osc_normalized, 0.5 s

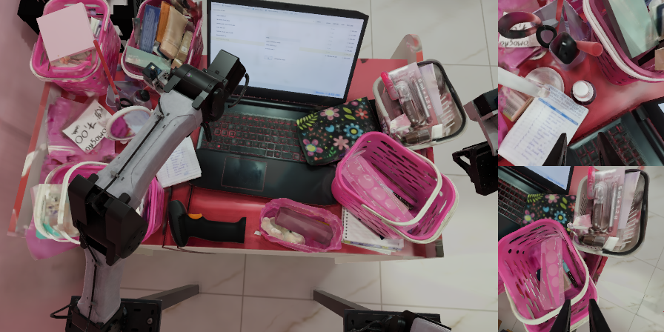R 327 -362 269, 44 21 -87, 41 -91 -1, 19. L 454 179 142, 31 50 -81, 82 -57 -3, 31. Camera 125 -13 860, 28 4 -96, 4 -100 -3

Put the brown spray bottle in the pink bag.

[0.000, 0.000, 0.000, 0.000, 0.000, 0.000, 0.59, -0.005, 0.001, -0.001, -0.006, 0.003, 0.000, 0.36]
